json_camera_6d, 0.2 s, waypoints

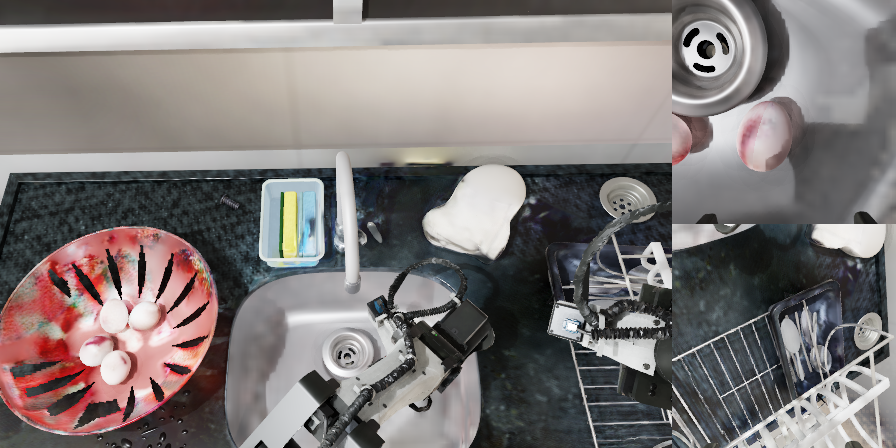R 303 113 621, 3 2 100, 24 -97 1, 56. L 106 230 980, -8 24 97, 87 -45 18, 62. Camera 912, -1 -49 -87
{"right": {"position": [0.303, 0.113, 0.621], "rotation": [-0.971, -0.239, 0.032, 0.239, -0.971, 0.014], "gripper": 0.056}, "left": {"position": [0.106, 0.230, 0.980], "rotation": [-0.482, -0.859, 0.175, 0.873, -0.453, 0.180], "gripper": 0.062}}

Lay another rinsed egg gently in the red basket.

{"right": {"position": [0.303, 0.113, 0.620], "rotation": [-0.970, -0.240, 0.032, 0.241, -0.970, 0.014], "gripper": 0.056}, "left": {"position": [0.098, 0.235, 0.974], "rotation": [-0.477, -0.861, 0.175, 0.869, -0.434, 0.236], "gripper": 0.063}}
